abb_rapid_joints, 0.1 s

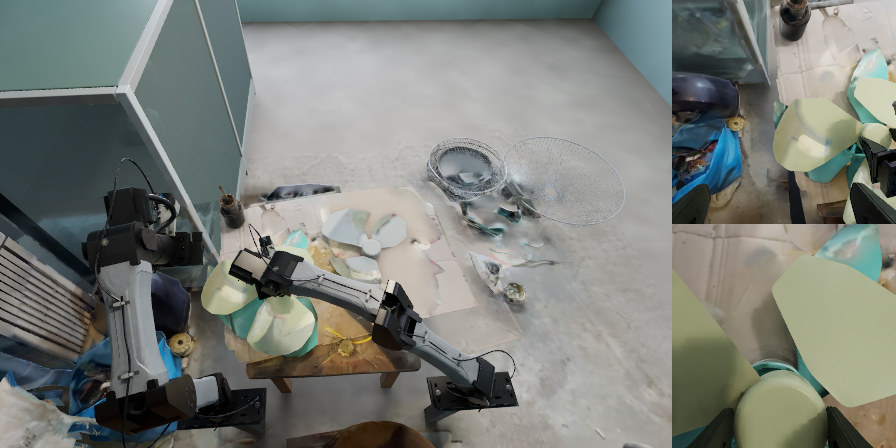R joints 65 145 144 -70 22 47, 288 171 106, 46 11 -88, 26 -97 2, 59. L joints 12 76 97 -83 5 11, 273 354 305, 47 1 -88, 1 -100 0, 92. Camera -142 31 987, 56 -3 -83, -6 -100 -1
T_ROB_R: MoveAbsJ [65.2,145.4,144.3,-70.4,21.7,46.6], vmax, fine, tool0;
T_ROB_R: g_MoveTo 59.1;
T_ROB_L: MoveAbsJ [12.1,76.1,97.1,-83.3,5.3,10.7], vmax, fine, tool0;
T_ROB_L: g_MoveTo 92.2;

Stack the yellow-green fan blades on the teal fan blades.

T_ROB_R: MoveAbsJ [66.1,147.3,149.2,-72.9,23.8,48.0], vmax, fine, tool0;
T_ROB_R: g_MoveTo 19.0;
